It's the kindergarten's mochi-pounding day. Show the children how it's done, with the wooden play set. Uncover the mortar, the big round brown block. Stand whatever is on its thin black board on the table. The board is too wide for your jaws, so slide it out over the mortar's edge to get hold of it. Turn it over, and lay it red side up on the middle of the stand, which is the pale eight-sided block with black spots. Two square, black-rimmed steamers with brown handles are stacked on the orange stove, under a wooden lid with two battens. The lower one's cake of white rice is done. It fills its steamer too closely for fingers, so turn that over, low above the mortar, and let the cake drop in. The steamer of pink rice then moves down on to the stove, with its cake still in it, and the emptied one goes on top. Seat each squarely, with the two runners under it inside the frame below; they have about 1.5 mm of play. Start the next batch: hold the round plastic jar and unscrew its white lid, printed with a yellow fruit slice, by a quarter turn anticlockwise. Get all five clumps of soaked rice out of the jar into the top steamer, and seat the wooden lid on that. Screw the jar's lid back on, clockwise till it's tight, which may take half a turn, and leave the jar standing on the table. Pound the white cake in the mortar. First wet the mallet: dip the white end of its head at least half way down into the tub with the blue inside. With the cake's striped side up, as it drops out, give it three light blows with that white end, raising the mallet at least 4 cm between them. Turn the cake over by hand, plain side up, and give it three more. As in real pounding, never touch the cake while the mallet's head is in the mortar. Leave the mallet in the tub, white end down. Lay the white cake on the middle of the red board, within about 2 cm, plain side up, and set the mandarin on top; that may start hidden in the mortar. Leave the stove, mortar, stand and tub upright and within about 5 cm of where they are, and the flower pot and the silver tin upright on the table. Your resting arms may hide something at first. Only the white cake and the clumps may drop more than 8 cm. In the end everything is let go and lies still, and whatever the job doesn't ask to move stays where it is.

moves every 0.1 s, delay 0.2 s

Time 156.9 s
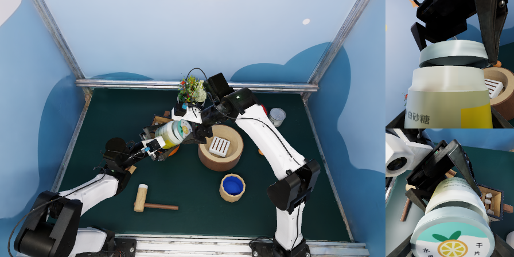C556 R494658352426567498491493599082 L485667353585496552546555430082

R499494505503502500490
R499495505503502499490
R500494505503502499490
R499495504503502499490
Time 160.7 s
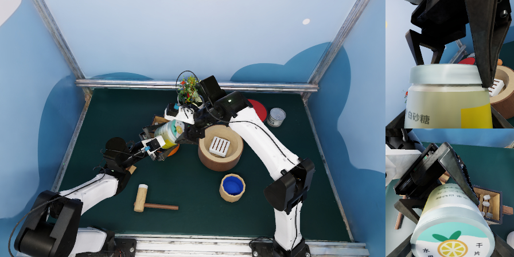C556 R489661354427568502497494600082 L485668354584497554547554430082

R499499497 L501496498
R499500496 L502496498
R499499497482514500490 L501496498
R499499497465529500490 L501496498
R499499497452542501490 L501496498
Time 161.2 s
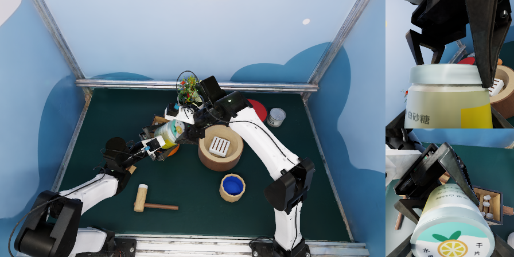C556 R489661354426568502498495600082 L485668354584497554547554430082

R499499497444548501490 L501496499
R499500497441552500490 L501497499
R500500498439553500490 L501497499
R500500498450544500490 L501497499
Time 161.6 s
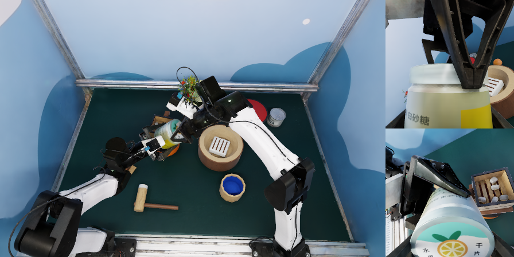C556 R489661354426567502534536587082 L485668354584497554547554430082

R500500498461533500490 L501497499
R500500498471525500490 L501497499
R499499498475521500490 L500497499
R499499498477520500490 L500497500
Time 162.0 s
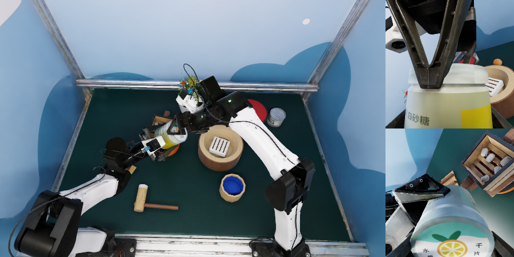C556 R489661354425567502561566544082 L485668354584497554547554430082

R499499498477520500490 L500496500
R499499498477519500490 L500496500
R499498498478519500490 L500496500
R498497499481517501490 L499495501503499500490
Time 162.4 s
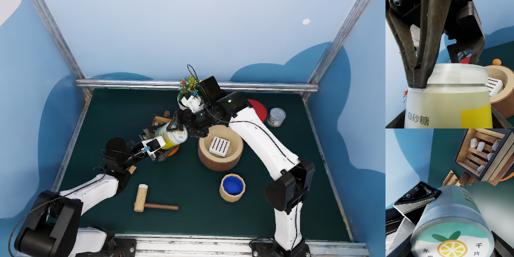C556 R490662354426567502566572520082 L485668354585498553546552428082

R500500500500500500490 L498493502506498501490
R500500500500500500490 L498492503508497502490
L497491504509497502490
L498492503507497502490
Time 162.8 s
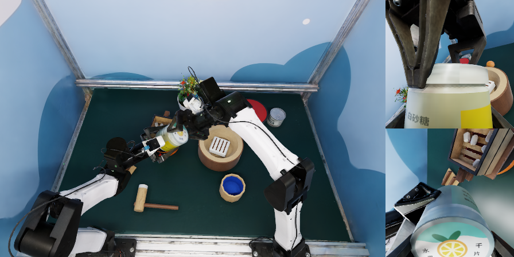C556 R490662353427568502568572513082 L486669353586499551545548425082

L498492503507498501490
L498492502506498501490
L499492502506498501490
R501501498497502500490 L499493502506499501490
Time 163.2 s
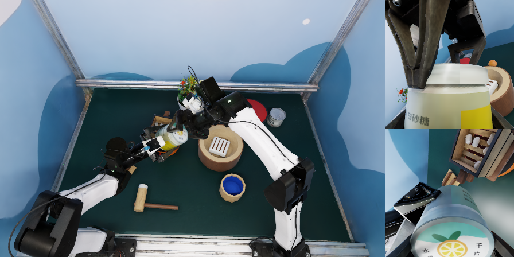C556 R490662353427568502568572515082 L485669353586499552546550426082

R501501498497502499490 L499493501505499501490
R501501498497502499490 L499493501505499501490
R501501498496502499490 L499493501505499501490
R501501498496502499490 L499493501505499501514
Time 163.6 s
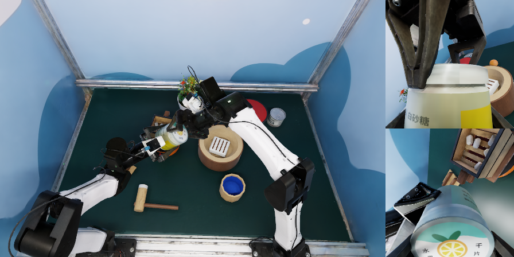C556 R490662353427568502567572516082 L485669353585498552546550427082

R501500498497502499490 L499493501505499501513
R501500498497502499490 L499493501505499501511
L497506505496498500500
R502499502 L494516510489497500500
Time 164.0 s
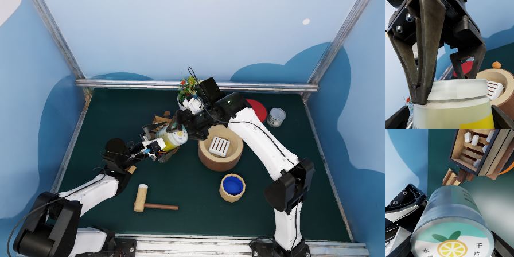C556 R489662352427568501568573512082 L487664351586493550544559432093

R502499502 L494516510489497500500
R502499502 L494516510489497500500
R503499501 L495515509490497500500
R503498500 L487515501491497500500
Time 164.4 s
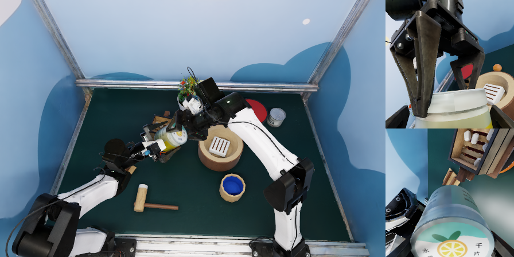C556 R489663352427568501568573511082 L487663351587492549543560433093

R504497500 L479513494493498501500
R507492499 L473512487495498501500
R511489498499500500490 L472511482497499501500
R512489496 L477510480
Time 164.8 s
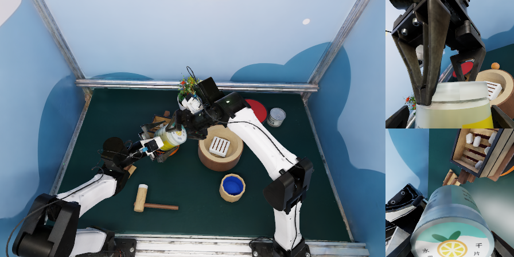C556 R489662353426567502567573514082 L484665352586495550544555429094

R514490497498501500490 L483510483
R512491497 L488511484497501501500
R506492496 L495513486497502501500
R502490496 L498515485496503501500
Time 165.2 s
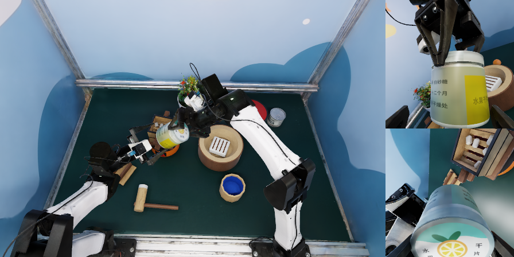C556 R492660353427568502568572512082 L475664349585494553547556432094

R498486500504499504490 L501519483495505501500
R497485503505499505490 L500519482495505501500
R497484505506499505490 L501517480495506501500
R497484506506499505490 L502516479496507501500
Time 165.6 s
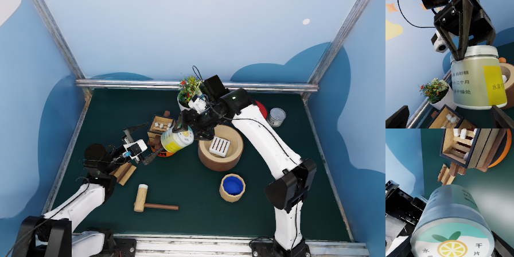C556 R495662351430571498571570508082 L471663349582493556550557434094

R496483507507499506490 L504516480495507501500
R495484507507500506490 L507518482494508501500
R494485508507500506490 L509519483494508501500
R494485508507500506490 L510520484494508501500
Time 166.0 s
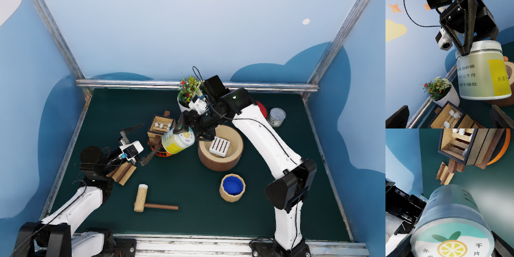C556 R496662350431572497572569508082 L469662348581492558551558436094

R494485508507500506490 L509520484494507501500
R494485507507500506490 L509519485494507501500
R494485508506500506490 L508515487495506501500
R494486507506500506490 L506508492497504500500
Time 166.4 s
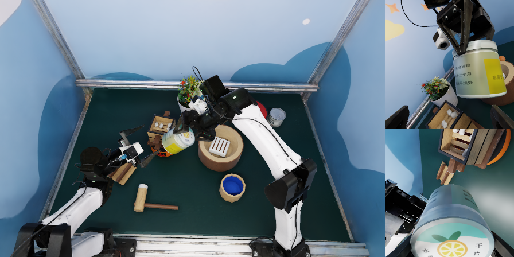C556 R495662350431572497572569509082 L469664347582494556549557434094

R496487505505500505490 L504505495498503500500
R497489503503500504490 L503503497
R499491500502500503490
R500493499
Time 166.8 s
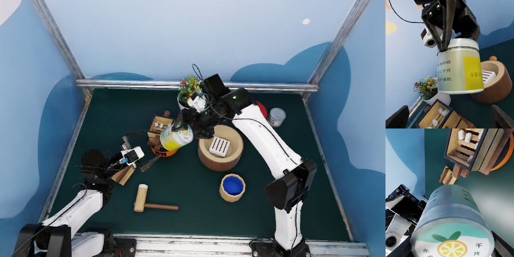C556 R494660352428570500569571512082 L470667344585495553546555431094

R501494498
R501498499
hold
R500504500
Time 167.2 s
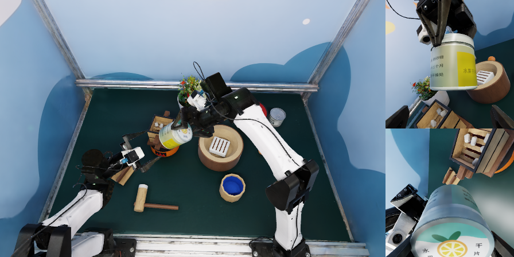C556 R494658352427568501567573514082 L470667344585496552546554430094

R500504500
R500504500
R500504500
R500504500
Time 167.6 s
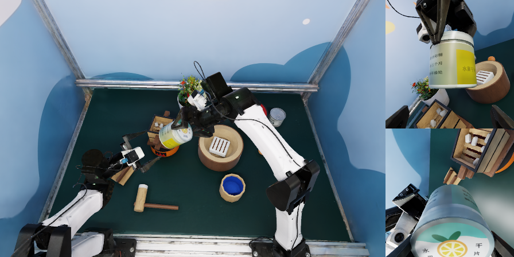C556 R494657352426568501567573513082 L470667344585496552546554430094

R500504500
R500504500
R500504500
R500504500
R500504500
R500503500
R500502501
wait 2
R511507492499501497490 L493506498496497501500
R522512484499501494490 L486512496493494501500
R532510474499501492490 L478518494489492501500
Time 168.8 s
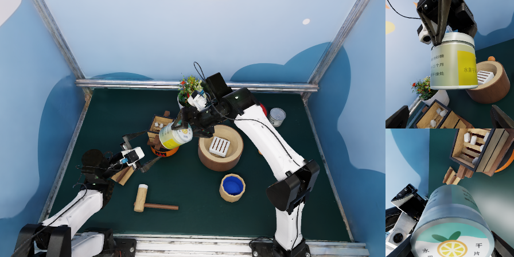C556 R494658352427568501568573513082 L470667344585496552546554430094

R537497471503500494490 L473525495486490501500
R536489472506500495490 L473528495484490501500
R533494468506498493490 L471532493481489501500
R529505466504497490490 L468535491479488502500
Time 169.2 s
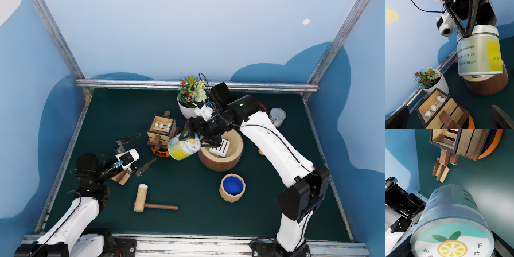C556 R502663344432573498573568508082 L464670342581501559551549429094

R521511474502497490490 L476531492483491502500
R518522479502497486490 L475530492482491502481
R515528481503497483490 L471529492481491502481
R511538483502497478490 L465530491480488502490
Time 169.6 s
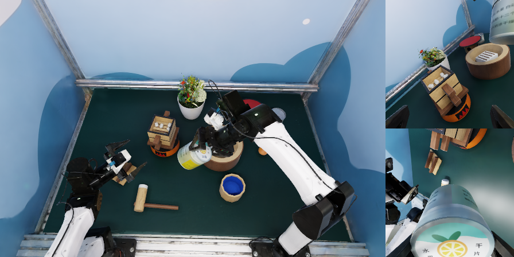C556 R510663335436577499576564511082 L455676340572511569560539430089

R508542486502497476490 L467528489481489502500
R506535493503498479490 L478520490485494501500
R506541496502499478490 L477521490485494502500
R507547498501501476490 L475523491485494502500
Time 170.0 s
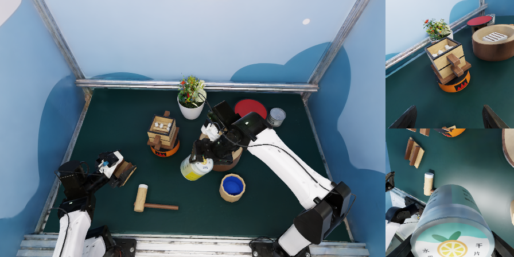C556 R510672329449586498585550516082 L444686338560527575570526434075

R506545498500501477490 L475520492487494502500
R505548498501501476490 L474523490485493502500
R506549498502500474490 L472524488484492502500
R507541499502501477490 L476517490487493503500
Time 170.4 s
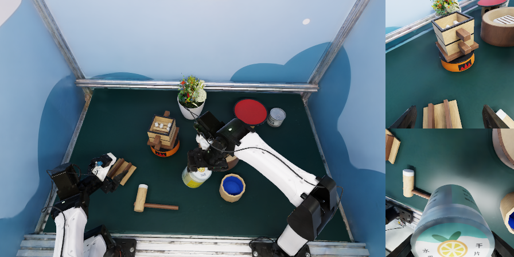C556 R509682327465594497592535518082 L435693336552539576577517438075

R506541500502501478490 L476520490486492503500
R506538502503502480490 L477521489485492502500
R506533503504501482490 L478519491487493502500
R508532502503501484490 L484518496489495502500
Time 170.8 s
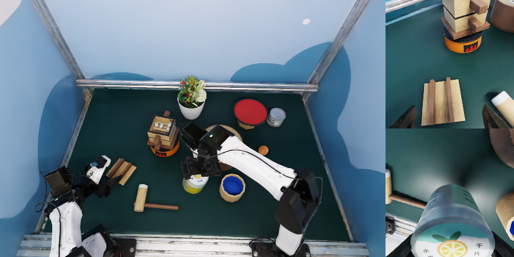C556 R507693326481598497596520520082 L428700332545551573582508444075

R510528502502501486490 L490518500492497502500
R512527501502502487490 L492516503494497502500
R513526499501502487490 L492515504495497502500
R513522498500501488490 L495511504497498501500
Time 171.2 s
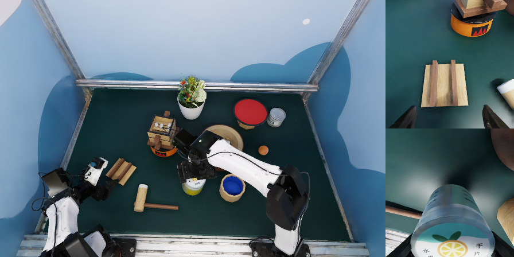C556 R505700327488599499597512521082 L423707331540560569586501449075

R513519498500501489490 L497510504498498500500
R514517499500501490490 L499510504
R514517499500501490490 L501511505
R515517498500501490490 L501511506498499499500
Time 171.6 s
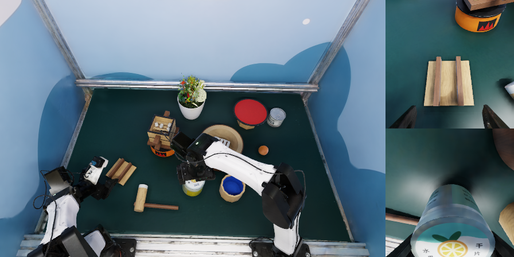C556 R505703327490600499598510520082 L422709332538562568587501450075

R514517499500501490490 L501510506
R515517498500500490490 L499508506
R515515498500500490490 L499506503
R515513498500500490490 L498505502
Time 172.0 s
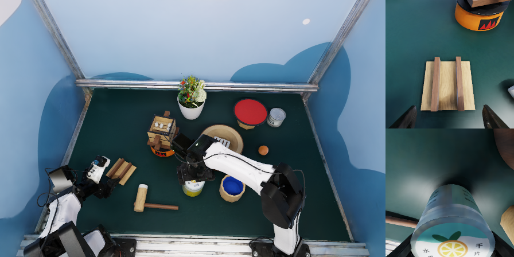C556 R505705327490600499598510519082 L423712334538563567587500450075

R515512498500500490490 L499504500
R515511498500500490490 L500504500
R515511498499500490490 L500505499
R514510497499500491490 L500505499
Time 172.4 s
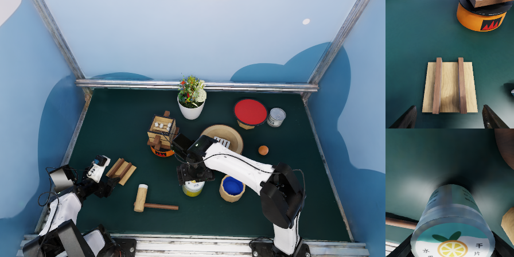C556 R505706327490600500598509519082 L423712334538563568587501451075

R511507497499500493490 L500504499
R508503497499500495490 L500502500
R505500498
R503500499
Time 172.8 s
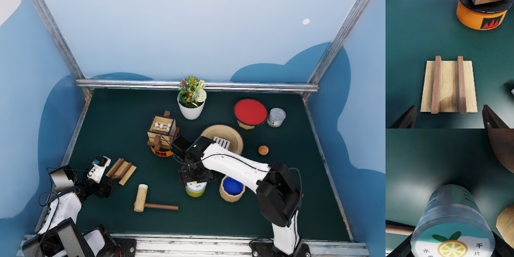C556 R507708327497600500598503520082 L423713334538563567587500451075

hold
hold
R500501500 L503505505
L506511511
R500502500 L510518519
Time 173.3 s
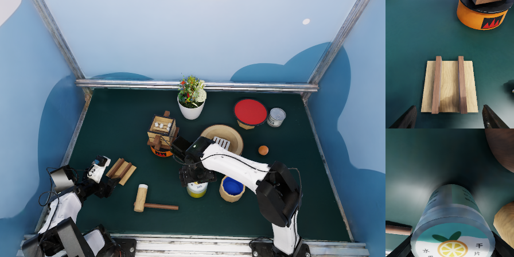C556 R508709327498600500598502520082 L423713334538563567587500451075

R500503500 L509521527
R500503500500500500514 L505517530503497502500
R500503500500501500514 L501511530504495502500
R500503500500500500512 L496501523506495503500
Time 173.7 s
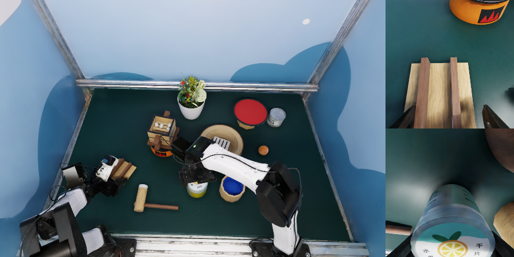C556 R508709327498600500598502520082 L428721338541566563585496448075

R499503500 L496500513503495501500
R498492500500500501500 L495500505501496501500
R497481501501500502500 L496500503
R497471501 L497500502
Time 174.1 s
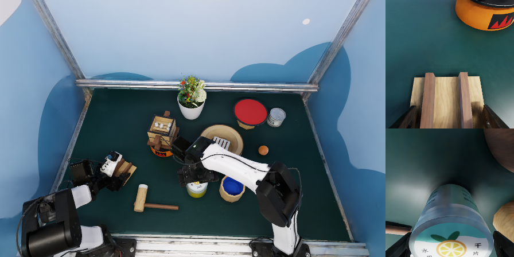C556 R508709326499600500598501519094 L429723344539564567587499450075

R495463502502499503500 L498500502
R494462497504495504500
R493464492506491504500
R490473487509485504500
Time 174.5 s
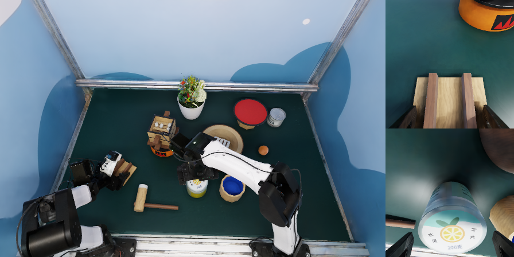C556 R507703327499600500598501520094 L428723344537564567587500451075

R486478487512480506500
R483480488514477508500
R483483489514476508500
R480483492515476509460
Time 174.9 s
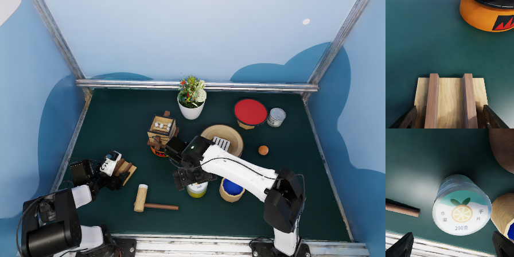C556 R505698322498600505594500533094 L428723344537564567588500452075

R478482494516476509460
R478482493516476510460
R477481494516476510475
R477483493516476510485
